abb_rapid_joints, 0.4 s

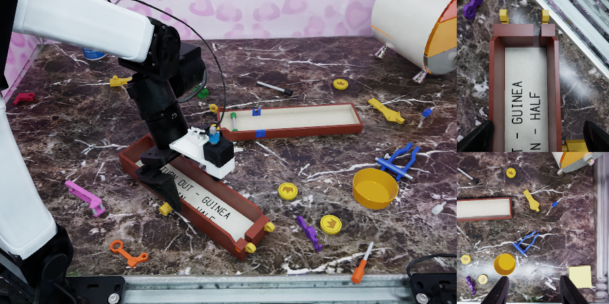R joints 2 71 90 -81 1 3, 261 -292 295, 45 0 -89, 0 -100 0, 47. L joints -33 95 58 -60 29 100, 161 105 65, -37 -33 -87, -75 66 7, 86. Camera -219 45 540, 70 1 -72, 0 -100 -2
T_ROB_R: MoveAbsJ [2.4,71.4,90.0,-81.3,1.0,2.6], vmax, fine, tool0;
T_ROB_R: g_MoveTo 47.1;
T_ROB_L: MoveAbsJ [-33.1,95.4,57.9,-60.4,28.6,100.4], vmax, fine, tool0;
T_ROB_L: g_MoveTo 86.1;

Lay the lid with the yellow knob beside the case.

T_ROB_R: g_MoveTo 46.0;
T_ROB_L: MoveAbsJ [-34.6,96.5,55.5,-53.3,29.0,97.4], vmax, fine, tool0;
T_ROB_L: g_MoveTo 85.9;
